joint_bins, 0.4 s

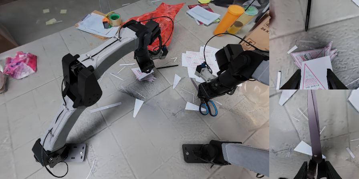R joints -2 83 55 -61 0 -19, 239 -315 82, 3 1 -100, 29 -96 0, 32. L joints -41 149 145 -73 9 29, 400 -65 63, 7 -25 -97, -95 -33 2, 46. Camera 51 -6 552, 42 1 -91, 0 -100 -1

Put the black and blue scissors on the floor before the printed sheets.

88 134 132 129 129 82 80 126 143 142 129 125 120 118
